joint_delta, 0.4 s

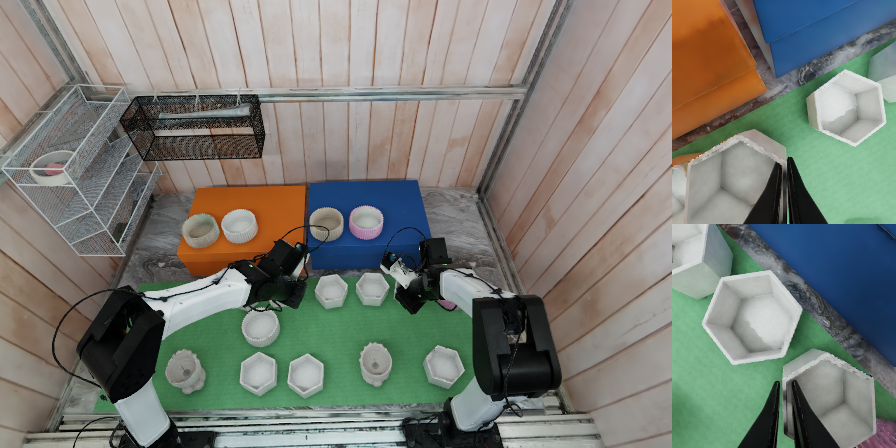R joints 3 93 49 -26 -18 -39, 331 -236 38, 33 34 -88, 71 -71 -1, 14. L joints -40 103 69 -28 -6 -11, 340 43 68, 42 -21 -88, -46 -89 0, 4. Camera -120 -64 885, 64 -1 -77, -3 -100 -1

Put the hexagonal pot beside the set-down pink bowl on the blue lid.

R501501502498503500486 L500500500500500500496
